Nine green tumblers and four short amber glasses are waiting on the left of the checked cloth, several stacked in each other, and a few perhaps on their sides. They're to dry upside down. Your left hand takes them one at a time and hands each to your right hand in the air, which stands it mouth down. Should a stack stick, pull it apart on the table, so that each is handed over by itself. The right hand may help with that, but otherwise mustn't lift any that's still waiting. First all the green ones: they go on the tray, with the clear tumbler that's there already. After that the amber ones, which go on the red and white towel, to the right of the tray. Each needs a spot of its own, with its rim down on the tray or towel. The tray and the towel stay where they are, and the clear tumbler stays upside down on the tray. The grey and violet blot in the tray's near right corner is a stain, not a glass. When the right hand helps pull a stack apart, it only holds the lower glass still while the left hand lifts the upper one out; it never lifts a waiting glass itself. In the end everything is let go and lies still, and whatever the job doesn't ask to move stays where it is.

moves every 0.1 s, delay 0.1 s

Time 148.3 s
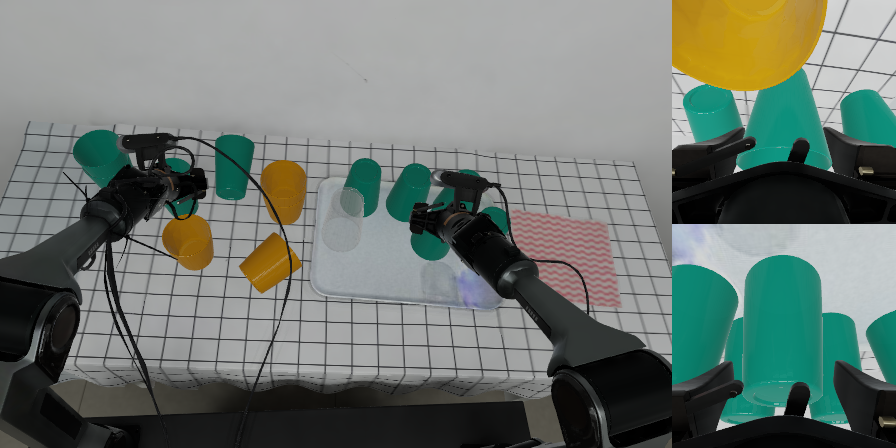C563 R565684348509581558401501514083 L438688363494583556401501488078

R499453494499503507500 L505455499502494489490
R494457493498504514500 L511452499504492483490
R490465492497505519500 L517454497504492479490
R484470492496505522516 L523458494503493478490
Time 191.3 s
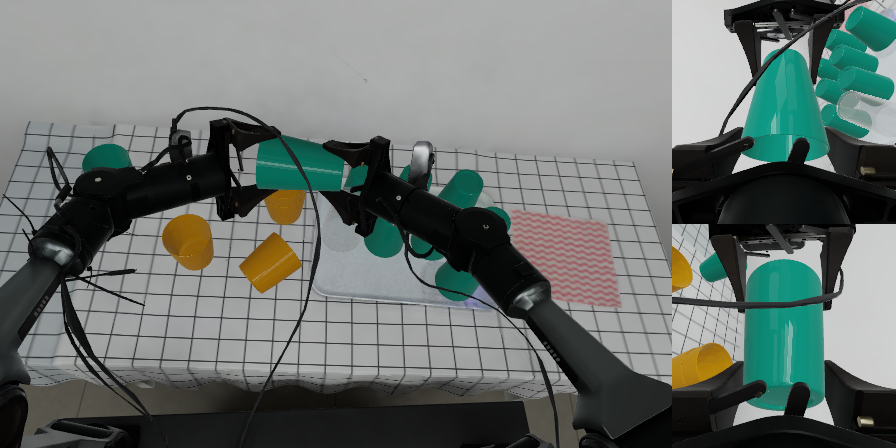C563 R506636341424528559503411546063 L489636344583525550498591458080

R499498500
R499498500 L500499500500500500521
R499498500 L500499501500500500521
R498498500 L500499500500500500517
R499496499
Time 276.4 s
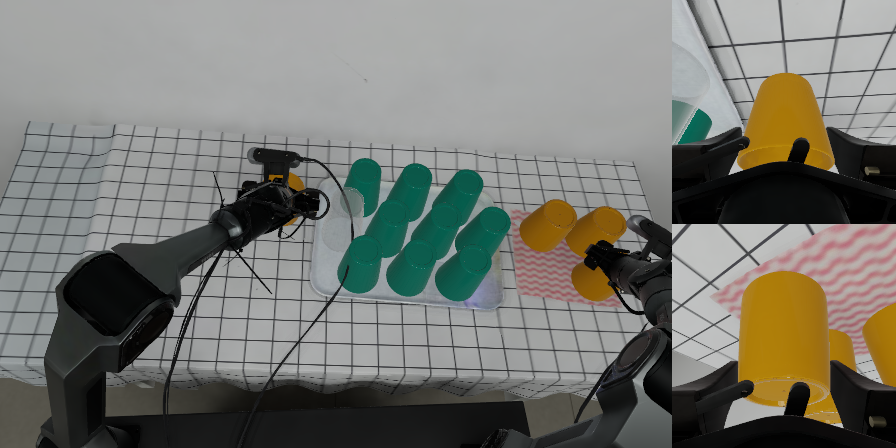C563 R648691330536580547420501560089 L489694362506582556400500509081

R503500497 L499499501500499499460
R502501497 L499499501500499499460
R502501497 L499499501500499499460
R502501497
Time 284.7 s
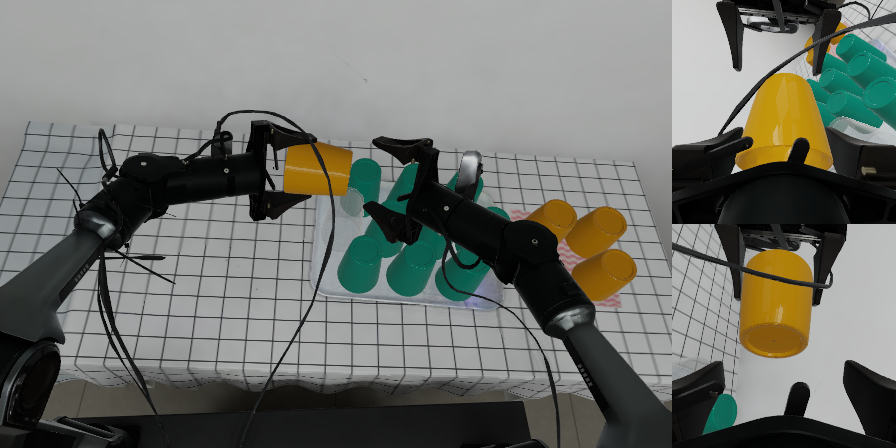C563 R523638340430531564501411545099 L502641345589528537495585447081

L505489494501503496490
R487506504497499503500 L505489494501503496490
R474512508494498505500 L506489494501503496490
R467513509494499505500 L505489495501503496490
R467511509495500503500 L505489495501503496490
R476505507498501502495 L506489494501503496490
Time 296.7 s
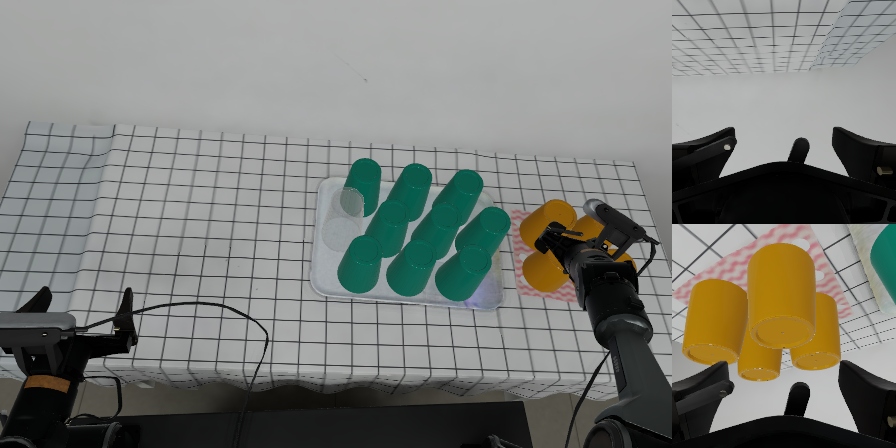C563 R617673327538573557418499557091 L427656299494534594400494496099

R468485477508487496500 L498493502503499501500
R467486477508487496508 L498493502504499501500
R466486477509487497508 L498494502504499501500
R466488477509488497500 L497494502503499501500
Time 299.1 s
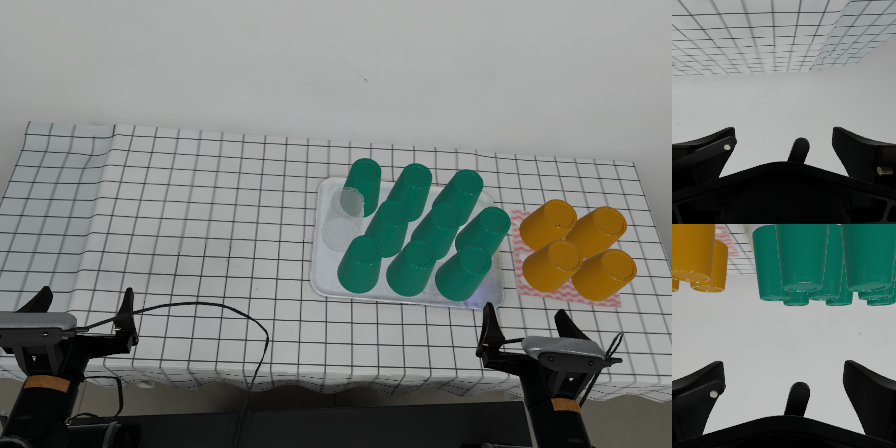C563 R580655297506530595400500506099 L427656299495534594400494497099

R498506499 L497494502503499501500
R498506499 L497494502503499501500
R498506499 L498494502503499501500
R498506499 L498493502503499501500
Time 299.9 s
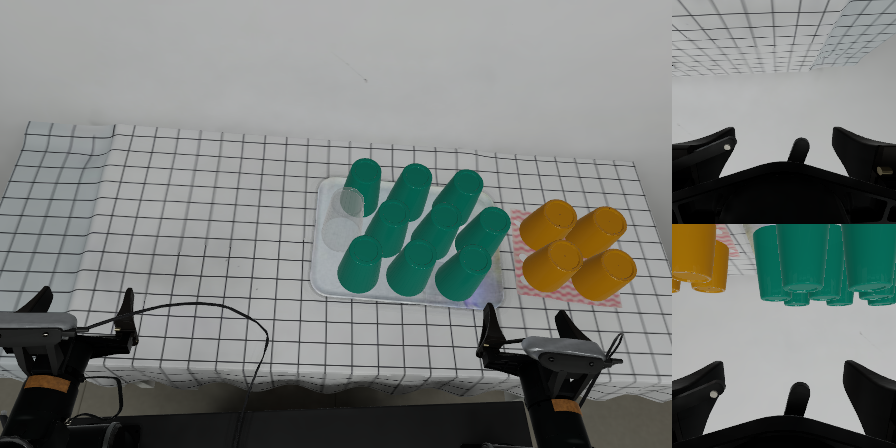C563 R581655296506530595400500506099 L427656299495534594400493497099

R497506500497499500500 L497494502504498501500
R498506500 L497494502503499501500
R498506500 L497493502503499501500
R498506500497499501500 L497494502503499501500
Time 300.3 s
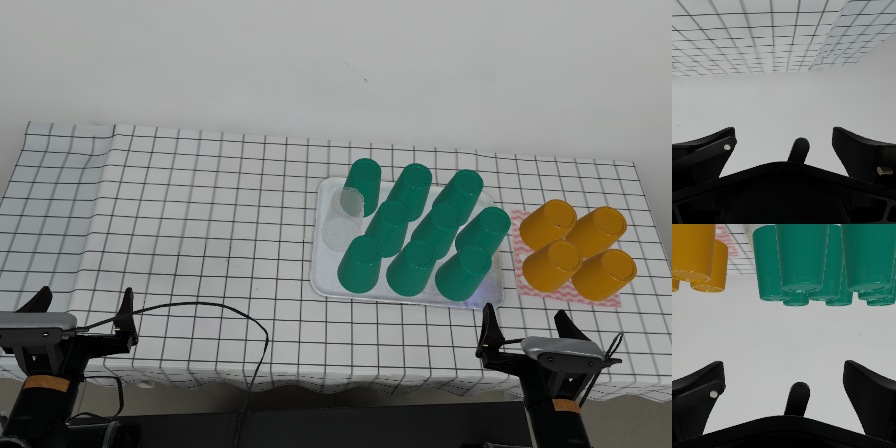C563 R580655297506530595400501506099 L427656299494534594400493496099

R498506500497499501500 L497494502503499501500
R498506499497499501500 L498493502503499501500
R498506499497499501500 L498494502503499501500
R498506500497499501500 L498494502503499501500
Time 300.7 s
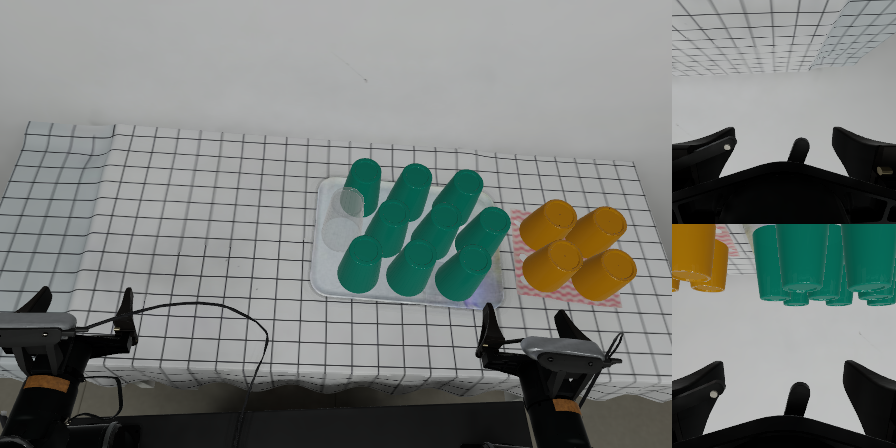C563 R581655296506530595400501506099 L427656299494534594400493496099

R498506500497499501500 L497494502503499501500
R498506500497499501500 L497494502503499501500
R497506500 L497493502504498501500
R497505500 L497494502503498500500
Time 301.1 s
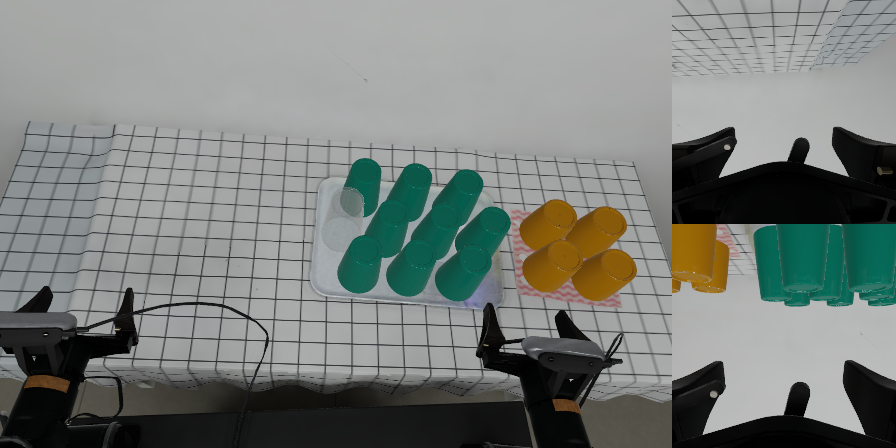C563 R581655296506530595400500506099 L427656299495534594400493497099

R497506500 L497494502503499501500
R497506500497498501500 L497494502503499501500
R498506500 L497494502503499501500
R498506500 L497494502503499501500
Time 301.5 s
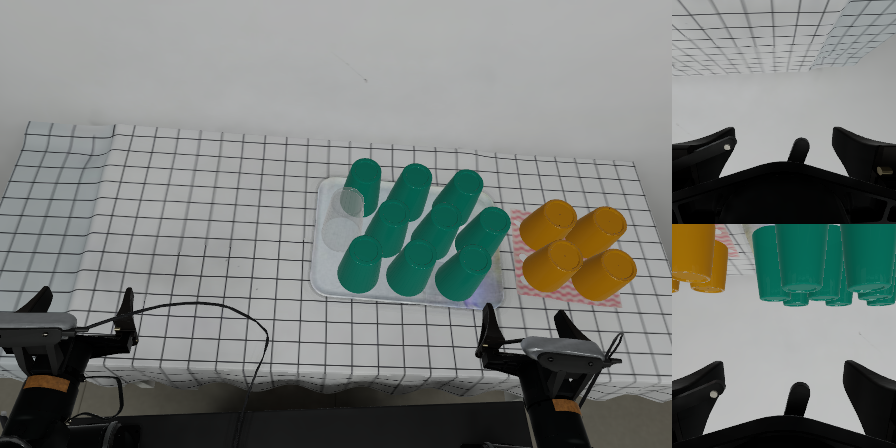C563 R580655296506530595400500506099 L427656299494534594400493496099

R498506500 L497494502503499501500
R498505500 L497494502503499501500
R498505500 L498493502504499501500
R498505500 L498493502504499501500
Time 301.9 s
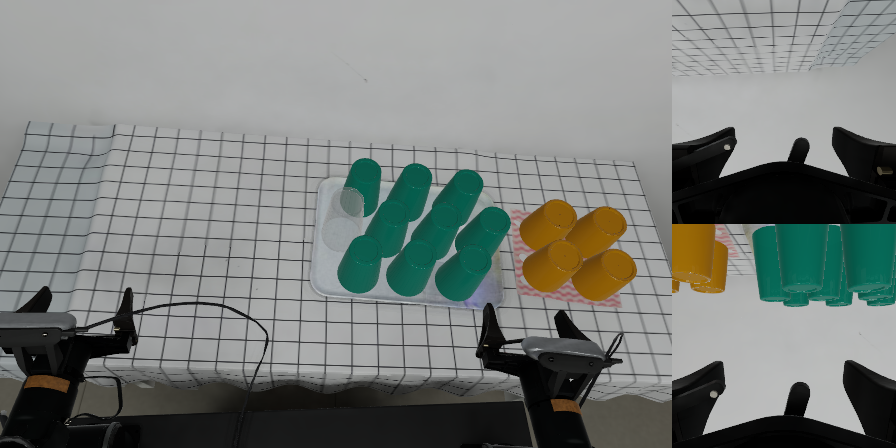C563 R580655296505530595400500506099 L427656299494534594400493496099

R498506500 L498494502503499501500
R498506500 L497494502503499501500
R498505500 L497494502503499501500
R498506500 L497494502503498501500
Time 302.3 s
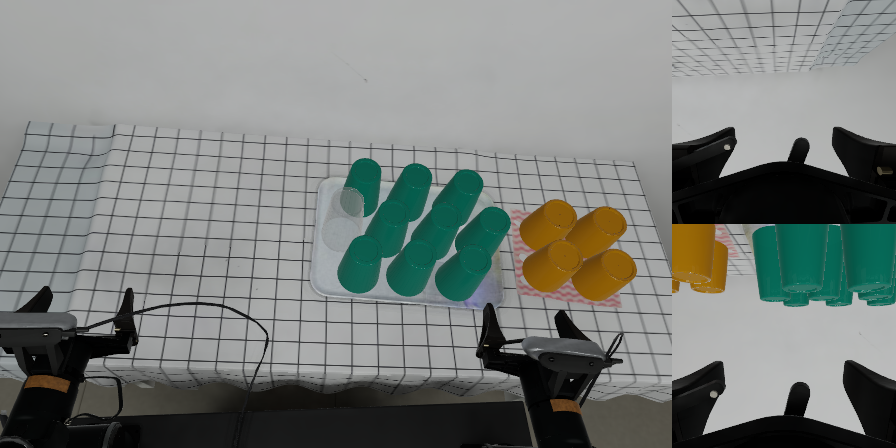C563 R581655296505530595400500506099 L427656299495534594400493497099

R498506500 L497494502504498500500
R498505500 L497493502504499501500
R498505500 L498494502503499501500
R498506500 L497494502503499501500
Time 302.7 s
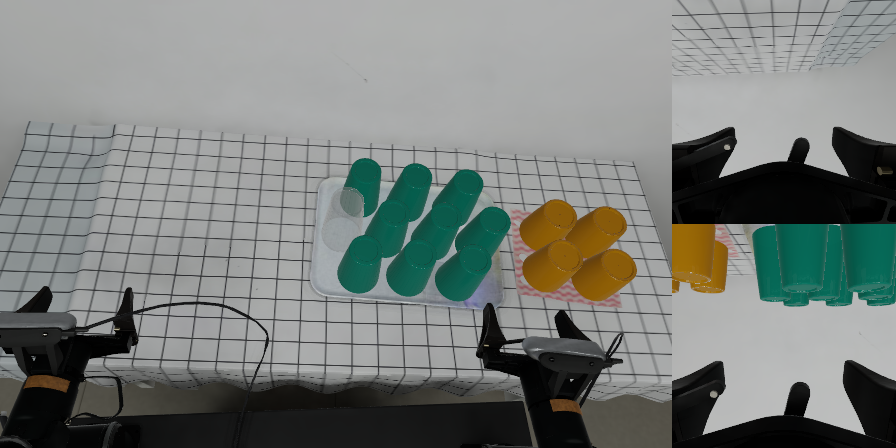C563 R581655296505530595400500506099 L427656299494534594400494496099

R498506500 L497494502503499501500
R498506500 L497494502503499501500
R498506500 L498493502503499501500
R498506500 L498494502503499501500
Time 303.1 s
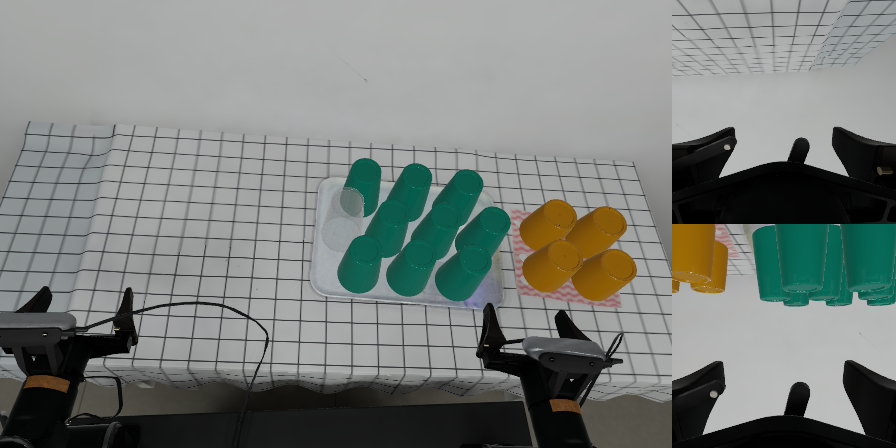C563 R581655296505530595400500506099 L427656299494534594400494496099

R498505500 L498494502503499501500
R498506500 L497494502503499501500
R498506500 L497493502503499501500
R498506500 L497493502503498501500
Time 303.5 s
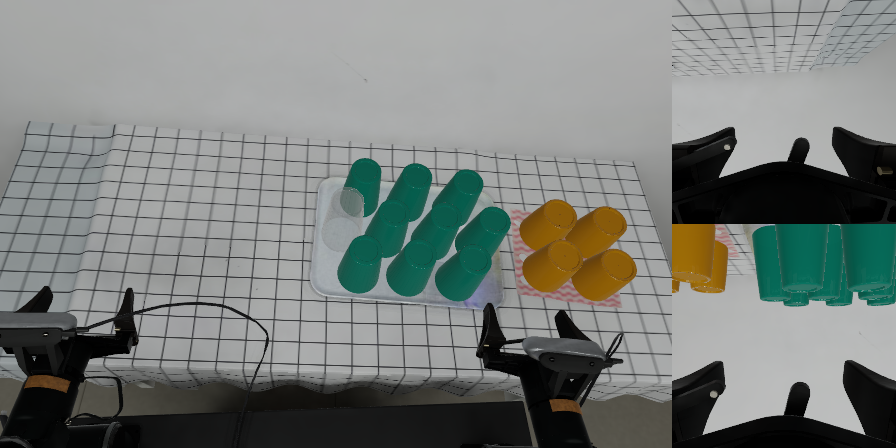C563 R581655296505530595400500506099 L427656299495534594400493497099

R498506500 L497494502503498501500
R498506500 L497494502503499501500
R498505500 L498494502503499501500
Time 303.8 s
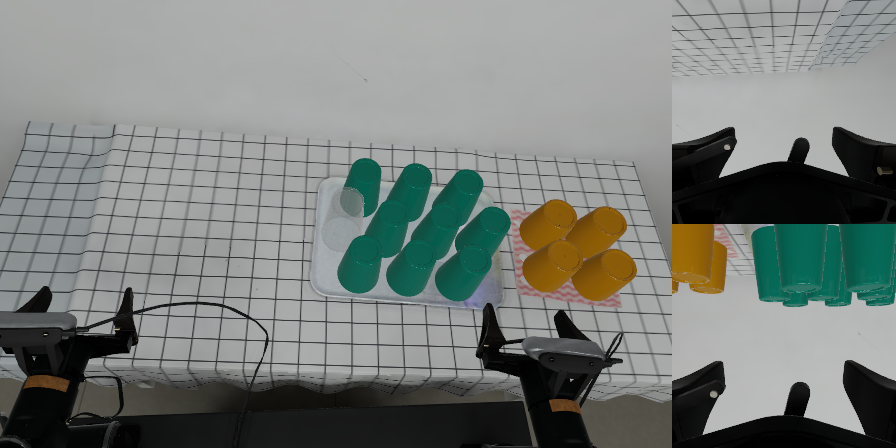C563 R580655296505530595400500505099 L427656299494534594400493496099

done
